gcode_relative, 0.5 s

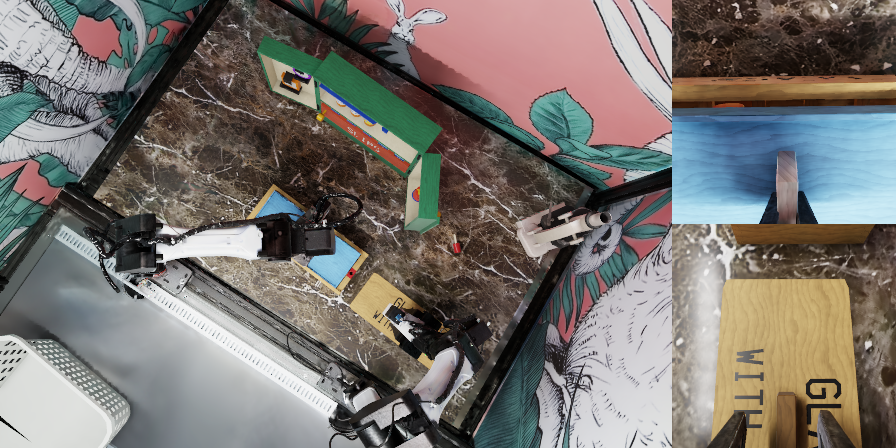R 208 -291 48, 5 61 -79, 100 -9 0, 40. L 245 6 90, 18 -4 -98, -8 -100 2, 9. Camera 203 -116 1229, 10 7 -99, 53 -85 0

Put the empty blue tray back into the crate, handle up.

T1 G91 G1 X0.0 Y0.0 Z0.0 A0.0 B0.0 C0.0 S40.0
T2 G91 G1 X0.6 Y0.8 Z-5.2 A0.5 B3.0 C0.0 S0.0
